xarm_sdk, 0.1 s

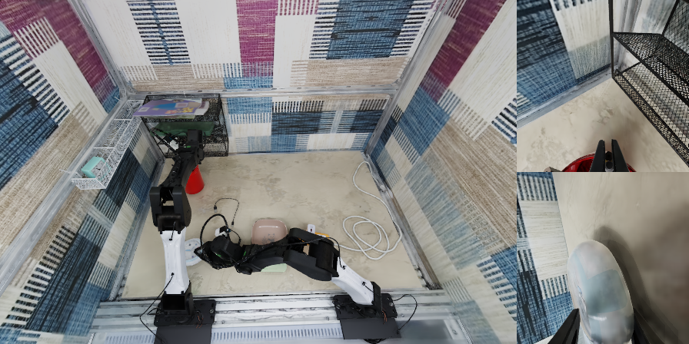R 192 277 31, 27 83 -49, -15 -47 -87, 44. L 581 404 172, 47 68 -56, 83 -56 2, 5. Camera -120 43 883, 65 0 -76, -3 -100 -2
right.set_servo_cartesian([192.2, 276.7, 30.9, -119.2, -0.4, -18.0])
right.set_gripper_position(405)
left.set_servo_cartesian([581.4, 404.0, 172.3, 177.6, -55.8, 58.2])
left.set_gripper_position(49)

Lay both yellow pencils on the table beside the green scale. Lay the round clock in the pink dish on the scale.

right.set_servo_cartesian([192.2, 279.5, 38.8, -117.8, -0.3, -17.9])
right.set_gripper_position(354)
left.set_servo_cartesian([581.1, 401.1, 178.6, 177.5, -56.4, 57.9])
left.set_gripper_position(1)
